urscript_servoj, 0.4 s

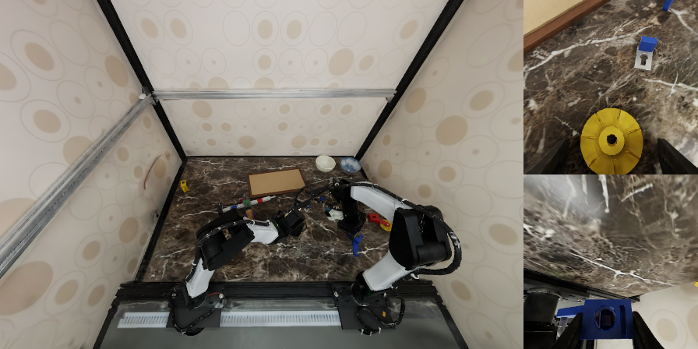R joints 9 98 66 -83 17 -30, 199 -320 97, -37 -33 -87, 67 -75 0, 40. L joints -58 119 63 7 -18 -18, 299 -85 19, 59 -38 -72, -55 -84 -1, 82. Camera -55 64 799, 63 -1 -77, -1 -100 0
servoj([0.1501, 1.7070, 1.1466, -1.4517, 0.2933, -0.5226]) # right
rq_move(149) # right
servoj([-1.0198, 2.0766, 1.0914, 0.1224, -0.3115, -0.3193]) # left
rq_move(35) # left

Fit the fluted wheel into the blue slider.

rq_move(255) # right
servoj([-1.0127, 2.1034, 1.1055, 0.1553, -0.3074, -0.3155]) # left
rq_move(34) # left
